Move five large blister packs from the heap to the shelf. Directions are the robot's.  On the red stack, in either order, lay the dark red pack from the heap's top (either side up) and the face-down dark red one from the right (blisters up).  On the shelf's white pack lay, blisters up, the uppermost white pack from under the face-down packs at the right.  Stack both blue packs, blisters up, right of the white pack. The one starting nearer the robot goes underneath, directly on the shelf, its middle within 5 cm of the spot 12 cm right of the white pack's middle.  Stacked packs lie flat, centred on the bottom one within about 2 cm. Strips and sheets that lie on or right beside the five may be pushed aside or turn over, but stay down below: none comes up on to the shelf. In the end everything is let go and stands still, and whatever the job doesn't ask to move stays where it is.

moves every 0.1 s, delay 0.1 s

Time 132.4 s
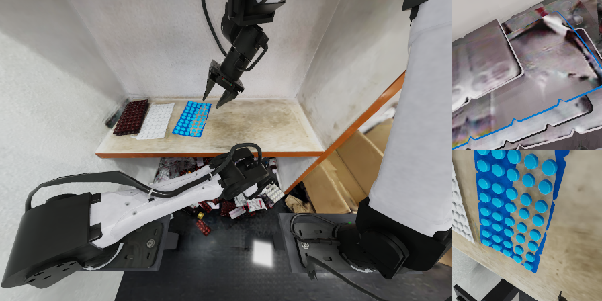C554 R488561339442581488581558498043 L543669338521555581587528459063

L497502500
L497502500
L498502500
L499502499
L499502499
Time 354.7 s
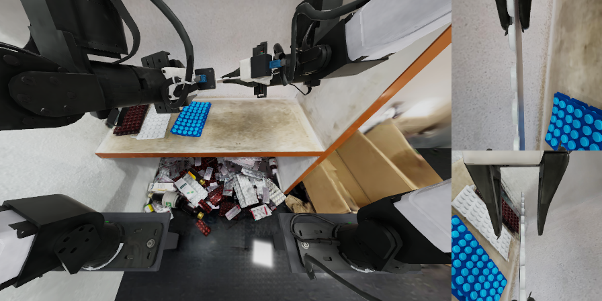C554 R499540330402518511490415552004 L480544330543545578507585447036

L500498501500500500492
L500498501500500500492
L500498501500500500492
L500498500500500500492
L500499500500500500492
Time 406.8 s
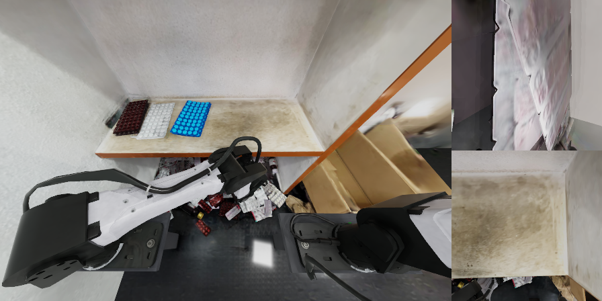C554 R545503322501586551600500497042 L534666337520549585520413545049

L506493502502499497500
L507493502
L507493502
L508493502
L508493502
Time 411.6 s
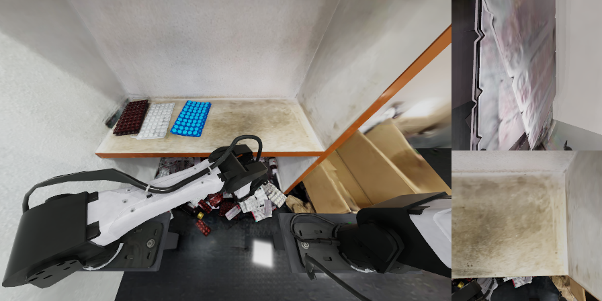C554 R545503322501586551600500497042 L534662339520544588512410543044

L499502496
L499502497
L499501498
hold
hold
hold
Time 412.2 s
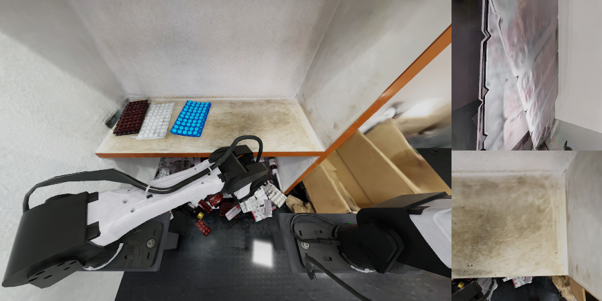C554 R545503322501586551600500497042 L534663338520545587512411543044

hold
L508502499499502502479
L515504497497504503479
L523504497496505504491
L529502499496506503500
L532501501496505501500
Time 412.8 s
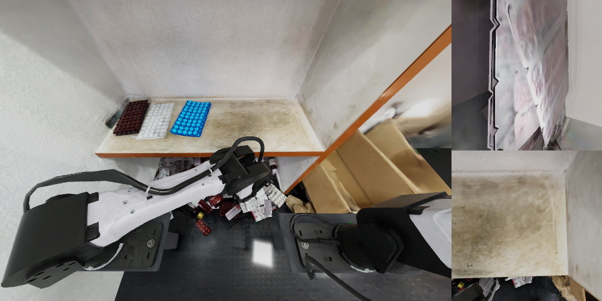C554 R545503322501586551600500497042 L536665337519549585518413546024

L531501502496504501500
L525504502497503500500
L517508501498503499500
L506516498498502499500
L496526494497502502500
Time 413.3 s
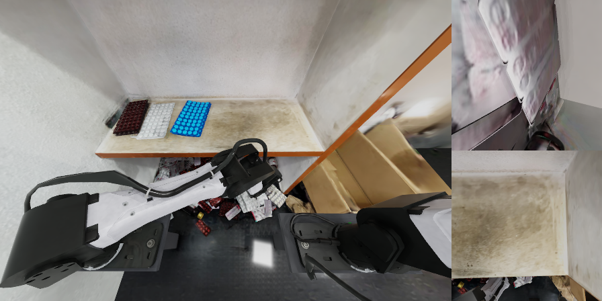C554 R545503322501586551600500497042 L549661340522549584519413546024

L487532490496502504500
L484532488495502505500
L486527489496501504500
L489523491496501503500
L487523490497501503500
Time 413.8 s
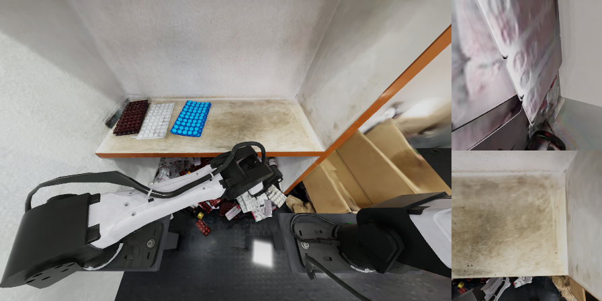C554 R545503322501586551600500497042 L549663340522550584519413546024

L484522489497501503500
L483520488497501503500
L483517488497501503500
L483515488497501503500
L485512489
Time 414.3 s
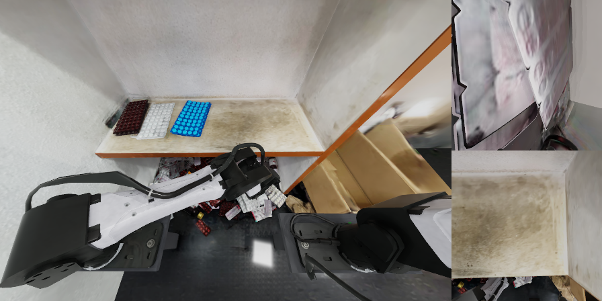C554 R545503322501586551600500497042 L546666338521551583521414547024

L488508491
L491505492
L492503493499500500500
L492502493
L494502495
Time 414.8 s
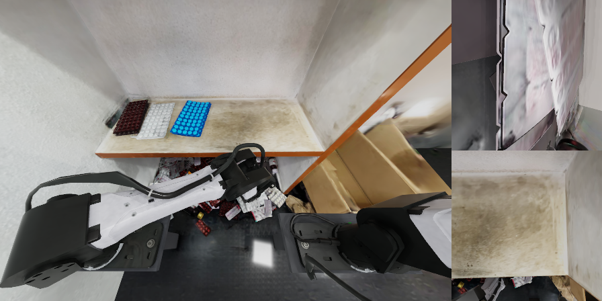C554 R545503322501586551600500497042 L541668335521552583521415548024

L496502497
L497501498
L497501498
L498498498499501502500
L500495498499501503500
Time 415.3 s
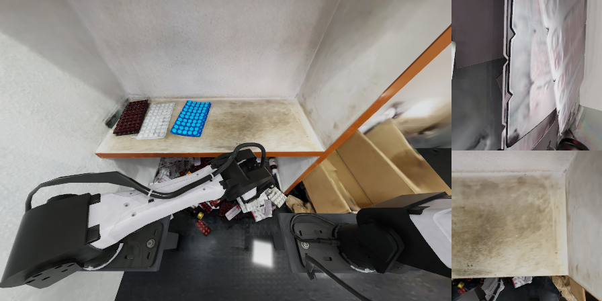C554 R545503322501586551600500497042 L540668334520552583521415548024

L502492499499501503500
L506487501499502502500
L501489501499502502500
L495493500499502503500
L491496499499503504500
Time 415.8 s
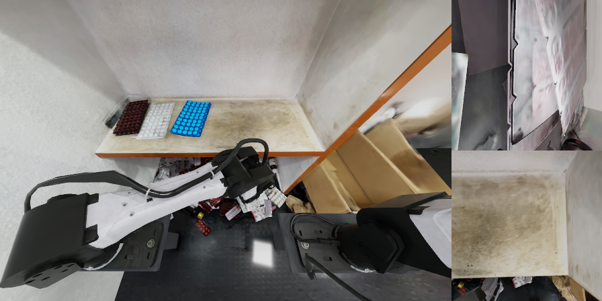C554 R545503322501586551600500497042 L538667333518555582525417550024

L491497500499503503500
L495496502499503503500
L500493504
L501492506
L499492507
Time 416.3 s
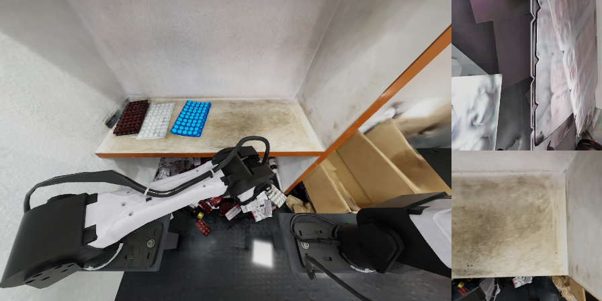C554 R545503322501586551600500497042 L534668330518557580530419551024

L496494506500501501500
L494495506
L497494507
L500494507
L501494507
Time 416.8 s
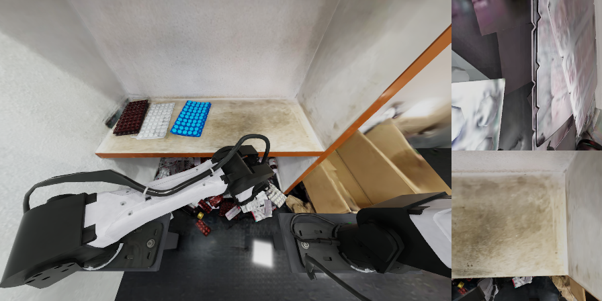C554 R545503322501586551600500497042 L532668329518557580531420551024

L502495507
L502495508
L502495508
L502495507
L503495504
L502497502
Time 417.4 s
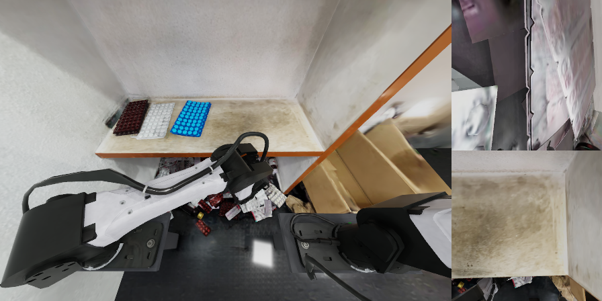C554 R545503322501586551600500497042 L532667331518557580531420551024

hold
hold
L498501499
hold
hold
hold
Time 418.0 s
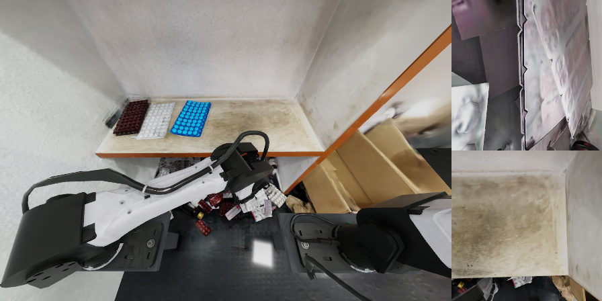C554 R545503322501586551600500497042 L533666331519557580531419551024

hold
L506498503501499497500
L513496505502497494500
L520495508503496492500
L523496509503496491500
L518503506502497494500
L512511503
L504520499
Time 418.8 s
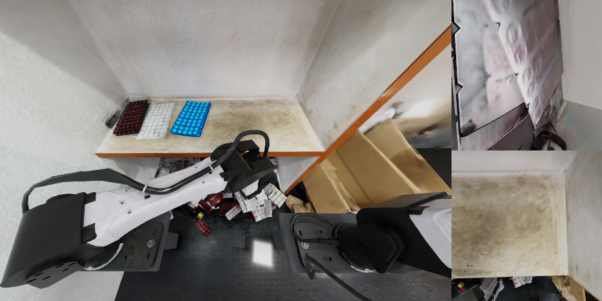C554 R545503322501586551600500497042 L543660337523551583520414548024

L498526496498500503500
L492529493498500504500
L490530492498500503500
L489526490498500503500
L489523490498500503500
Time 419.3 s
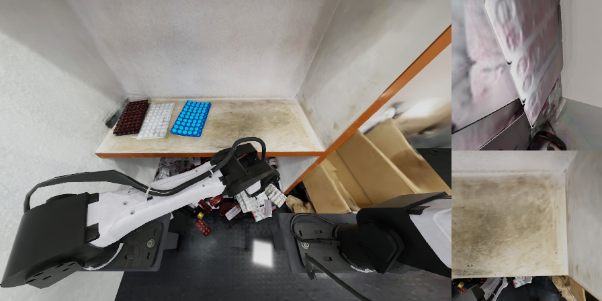C554 R545503322501586551600500497042 L547663339524551583519414547024

L490520490498500503500
L490519490498500503500
L487520489498500503500
L484520489498499503500
L483518490498499503500
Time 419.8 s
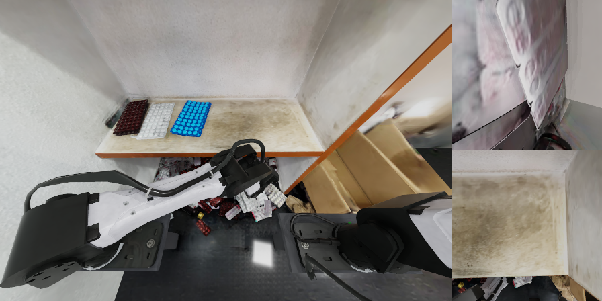C554 R545503322501586551600500497042 L546664339523551583520414548024

L483514491499499502500
L482513491499498502500
L482513491499498503500
L483511492499498502500
L483509493
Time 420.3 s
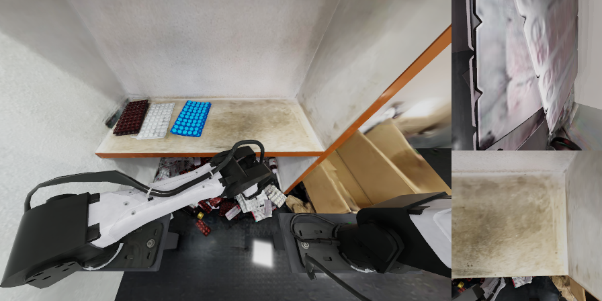C554 R545503322501586551600500497042 L543666337522552582521415548024

L483507494
L484505496500497501500
L485504497500497501500
L487502499500497500500
L488502500500497501500
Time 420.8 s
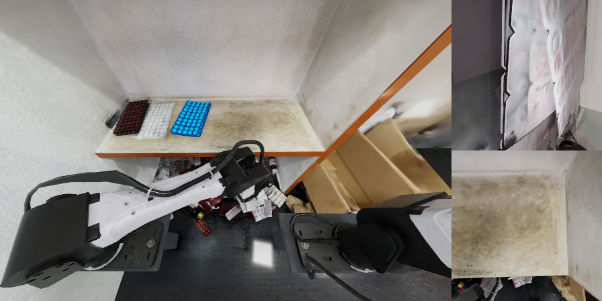C554 R545503322501586551600500497042 L539668335522553582521415549024

L490501501500497501500
L495498502
L496498502
L496498502
L496498502
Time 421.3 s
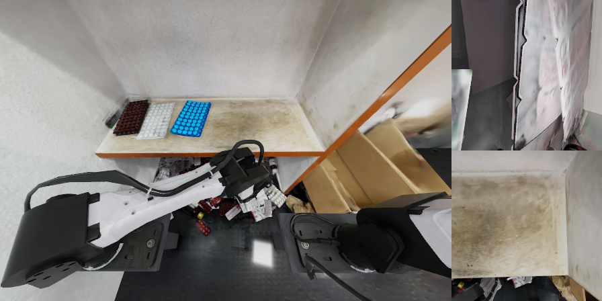C554 R545503322501586551600500497042 L537669335521553582522416549024

L498495501500498501500
L501491500
L502489500499501502500
L503488499499502502500
L501490499499503503500
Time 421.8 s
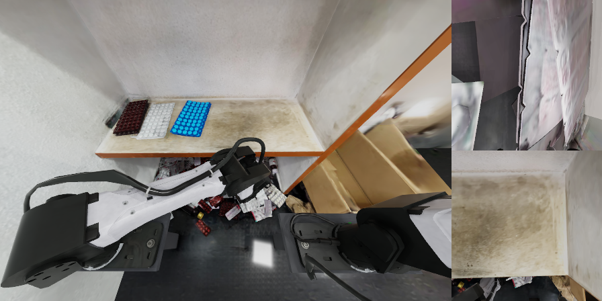C554 R545503322501586551600500497042 L535668334518554582523417550024

L499493498498504503500
L498495498498504504500
L502496499499504502500
L504495500499504501500
L504494500499505501500
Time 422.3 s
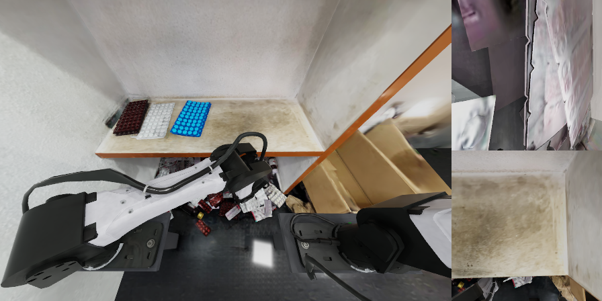C554 R545503322501586551600500497042 L531667332516557581527419552024

L502494499499505502500
L502495499499505502500
L505495500499504501500
L508495502499504500500
L509495502500503500500
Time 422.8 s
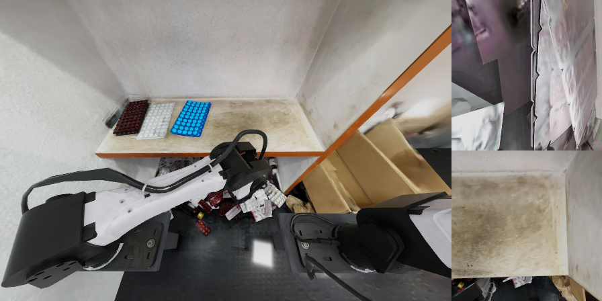C554 R545503322501586551600500497042 L529667331516559579531421552024

L509495502
L509494502
L509494502
L508495502
L506497501
